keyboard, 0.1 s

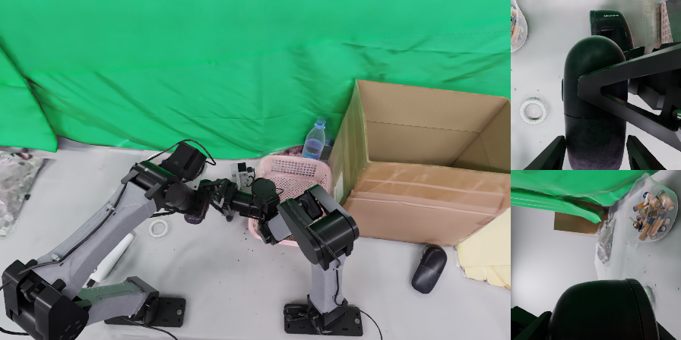R -121 740 408, -95 4 30, 8 99 11, 76. L -139 704 351, 14 95 28, 97 -6 -25, 57. Camera 877, 2 84 55, 100 -2 0

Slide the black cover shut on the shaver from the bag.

R> d1 f1 w1 x41 L> z13
